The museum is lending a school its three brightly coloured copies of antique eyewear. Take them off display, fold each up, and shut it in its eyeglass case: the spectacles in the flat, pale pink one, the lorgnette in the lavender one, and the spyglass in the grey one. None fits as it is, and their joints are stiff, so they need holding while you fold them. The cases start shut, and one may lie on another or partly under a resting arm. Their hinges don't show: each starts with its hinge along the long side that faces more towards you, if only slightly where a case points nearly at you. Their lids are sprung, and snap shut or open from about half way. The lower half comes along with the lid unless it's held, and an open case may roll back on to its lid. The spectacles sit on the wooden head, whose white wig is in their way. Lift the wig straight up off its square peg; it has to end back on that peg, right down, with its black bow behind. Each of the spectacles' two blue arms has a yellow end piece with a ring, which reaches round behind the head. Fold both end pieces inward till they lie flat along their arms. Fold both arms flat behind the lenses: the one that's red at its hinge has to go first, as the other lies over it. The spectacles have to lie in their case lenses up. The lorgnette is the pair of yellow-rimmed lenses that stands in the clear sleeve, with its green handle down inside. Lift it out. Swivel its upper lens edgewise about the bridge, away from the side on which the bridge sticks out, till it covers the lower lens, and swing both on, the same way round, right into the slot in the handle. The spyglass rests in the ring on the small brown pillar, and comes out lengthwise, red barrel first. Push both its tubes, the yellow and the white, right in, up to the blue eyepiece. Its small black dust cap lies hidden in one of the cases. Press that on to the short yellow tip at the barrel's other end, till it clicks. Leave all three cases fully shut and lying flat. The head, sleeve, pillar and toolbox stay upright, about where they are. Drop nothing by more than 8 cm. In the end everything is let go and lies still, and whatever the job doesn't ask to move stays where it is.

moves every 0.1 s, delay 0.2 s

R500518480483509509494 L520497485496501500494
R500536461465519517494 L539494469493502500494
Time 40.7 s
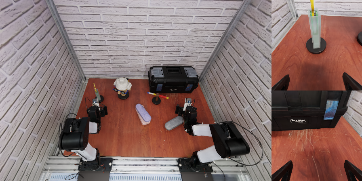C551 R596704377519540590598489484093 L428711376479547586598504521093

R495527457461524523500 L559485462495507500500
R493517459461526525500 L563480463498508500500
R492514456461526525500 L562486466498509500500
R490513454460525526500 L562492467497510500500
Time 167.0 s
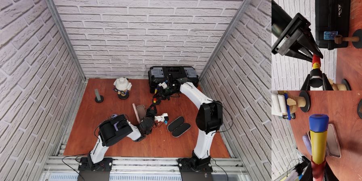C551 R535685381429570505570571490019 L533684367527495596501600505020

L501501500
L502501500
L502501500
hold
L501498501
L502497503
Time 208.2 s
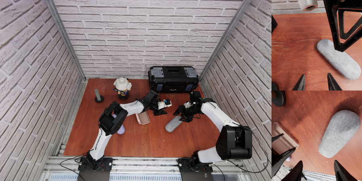C551 R574699351459590513579542455057 L555702365584554507506504400043

R482497513527471472500 L427479522503471495505
R481496515527472472500 L427477522504471494500
R480494516528473472500 L426478521503471494500
R479492518529474471500 L425481520502471495500
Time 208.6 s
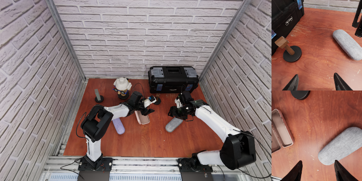C551 R564696352477593528597524500058 L526697371579551535539504408062

R478490518530474471500 L425484519502471495500
R477487518531475471500 L425485518502471495500
R475485519533476471500 L424486517501472495500
R473482519534478471500 L424485517501472495500
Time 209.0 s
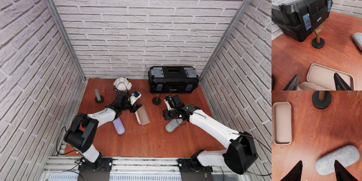C551 R556694353489589544595498530058 L504691376569546556562504421062

R470480519535480471500 L424485517501472495500
R468478520536482470500 L429487515501474496500
R466479519536484470500 L432489513501475496500
R464479518536487469500 L448494509500481497500
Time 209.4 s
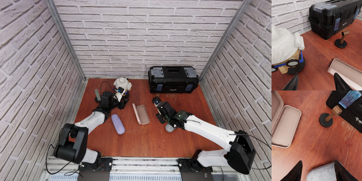C551 R546690355495575567578461549058 L479684382551541575582502443062

R463476516537489469500 L462498505500486498500
R459471514538493470500 L481503502499492499500
R458469512539496470500 L491506499498496499500
R455469509537501471500 L497506498498497499500
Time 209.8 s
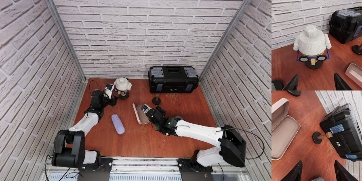C551 R533685358499551586549425544058 L462679386537537585592501460062

R455469507534505471500 L497506498
R453472505528508475500 L497506498
R449469505524510480500 L498506498
R456474504518509489500 L498505499
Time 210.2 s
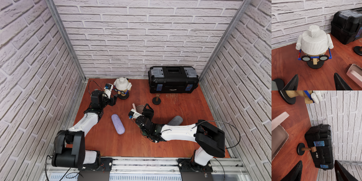C551 R515683361505517598509402517058 L461679386536538585592500461062

R464485501512507495500 L499503499
R483492498507505500500
R493495497504504502500
R498498496502503503500
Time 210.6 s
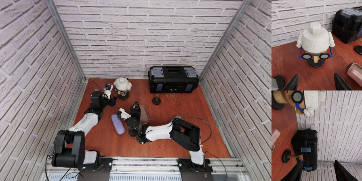C551 R502678363511503599497400503058 L461681386534539586593499463062

R498500496502502504500
R497502496502501504500
R497503496501500504500
R497504496501500504500
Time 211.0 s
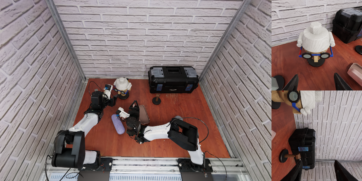C551 R502676363513501599496400501058 L461681386534539586593499463062

R497503497501500503500
R498502499501500503500
hold
hold
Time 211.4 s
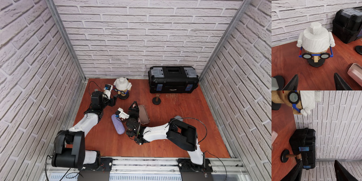C551 R501677362514500599498400501058 L461681386534539586593499463062

hold
hold
hold
hold
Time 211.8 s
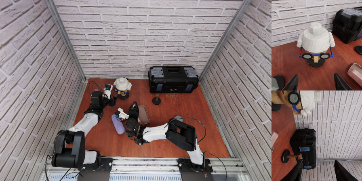C551 R501677362514500599499400500058 L461681386534539586593499463062

L507490516498501501500
L514481532497501502500
L519472547495501503500
L520473552493500503500
L517487547490499503500
L515499543488499503500
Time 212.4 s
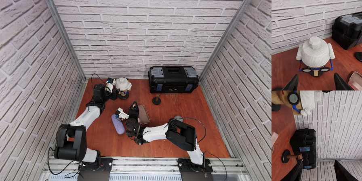C551 R501677362514500599499400500058 L466669398536537586592501461062

L514517537488499503500
L513526534489499503500
L511532528491499502500
L509531525493499501500
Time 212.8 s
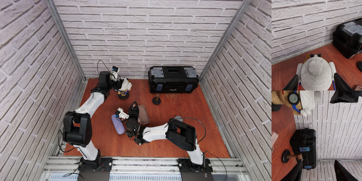C551 R501677362514500599499400500058 L471666411535542584592501461062

L506526519496499501500
L505520516
L504513513
L504508512
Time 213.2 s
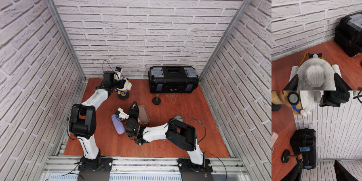C551 R501677362514500599499400500058 L473675417534548581592500461062

L503505510
L503504509
L502504508
L502505508
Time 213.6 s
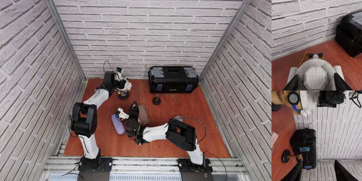C551 R501677362514500599499400500058 L474677418534548581592500461062

L502505508
L502505507
L502505506
L501502503
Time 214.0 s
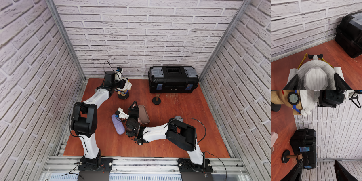C551 R501677362514500599499400500058 L474677419534547581592500461062

L500499502
L500498501
hold
hold
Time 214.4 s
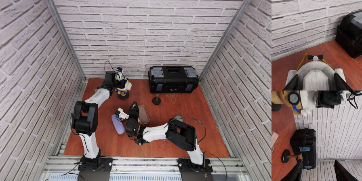C551 R501677362514500599499400500058 L475678420534548581592500461062

hold
hold
L500501499500500500460
L500500499500500500460
L500501499500500500479
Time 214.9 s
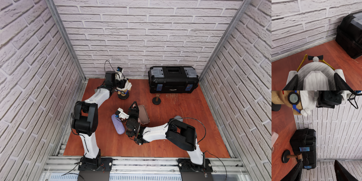C551 R501677362514500599499400500058 L475678420534547581592500461044

L500501499499500500487
L500501499500500500487
L500501500500500500487
R483512516499500499500 L500494500
R464524532499499498500 L500488500
R451539544499499497500 L500479500
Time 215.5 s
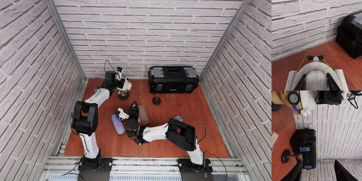C551 R500677362514500599499400500058 L475678420534547581592500462036

R449557549497499492500 L500470500
R453560545496499491500 L500458500
R454551541497498493500 L500448499
R464537530498498496500 L500437498
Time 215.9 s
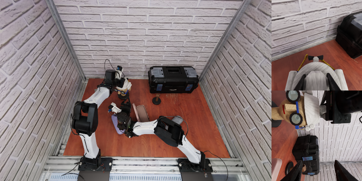C551 R486683376516499599502400499058 L475675420533550580592500462036

R474530522499498498500 L499431496
R486526512499498497500 L499427493
R493524506498498497500 L499430491
R497523502498499496500 L499437490
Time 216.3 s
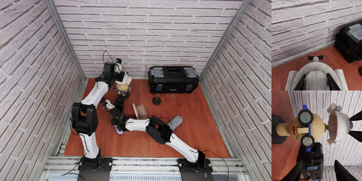C551 R475689386516499599504400498058 L475656422533547581592501462036

R498522501498499496500 L499447491
R498521502498499496500 L499468493495500500490
R498521501498499496500 L499485494493500501490
R498520501498499496500 L500501494493500501490
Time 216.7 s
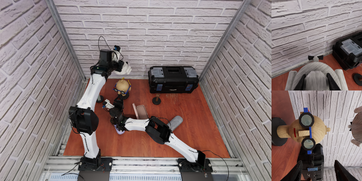C551 R474690386516499599503400499058 L475634421534542584592502462036

R499514501 L500505494494500501490
R499505501 L500504495496500500490
L500499497
R500497501 L500494499
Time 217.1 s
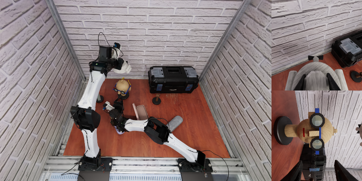C551 R474696387515500599499400501058 L475634420533548581593500462036

R500497500 L500491499
R500497500 L500491499
R500498500 L500493500
R500498500 L500496500
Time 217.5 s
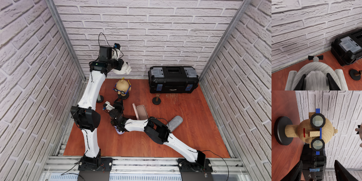C551 R474696387515501599499400501058 L474634420533549580593500462036

R500498500 L500496500
L500497500
hold
hold
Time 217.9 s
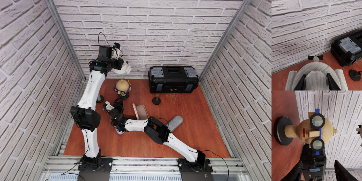C551 R474696387515500599499400501058 L474633420533549581593500462036

hold
R503499513
R506499527501499501500
R508501536
R509508538
R505514530498498497500
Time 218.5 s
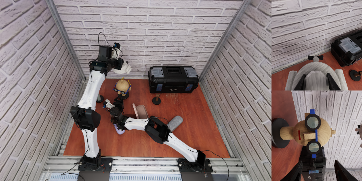C551 R475693391515499599502400499058 L474633420533549581593500462036

R499515521498497496500
R496513512498497496500
R495510508499497497500
R497508505499498498500
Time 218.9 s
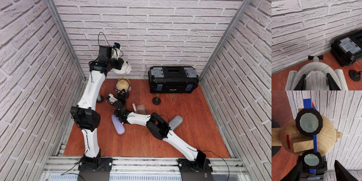C551 R478694402516499599502400499058 L475633420533548581593500462036

R499507503
R499509502499499497500
R499509500
R499509500
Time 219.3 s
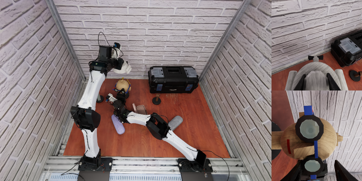C551 R477693403515499599502400499058 L475633420533548581592500462036

R499509500
R499508500
R500507500
R500502500
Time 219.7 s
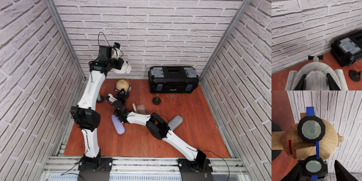C551 R477695403514499599501400499058 L475633420533548581592500462036

hold
hold
hold
R500498500500500501465
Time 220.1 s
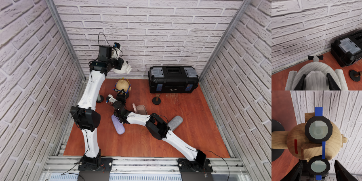C551 R477696403514500599499400500058 L475633420533548581592500462036

R500499499500500501465
R500499500500500501482
R501500500500500500487
R500500500500500500487
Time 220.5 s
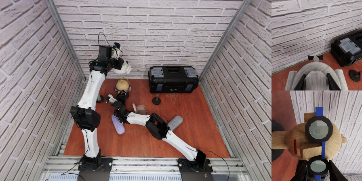C551 R477696403514500599499400500038 L475633420533548581592500462036

R500500500500500500487
R501492500
R501485500
R501476500
R501466500
R501453499
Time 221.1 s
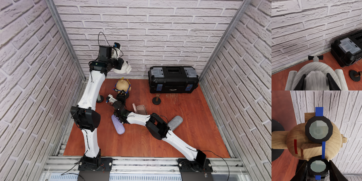C551 R477696403514500599499400500038 L475633420533548581592500462036

R502440499
R502427499502500504490
R503421499502500505490
R502422499502500505490
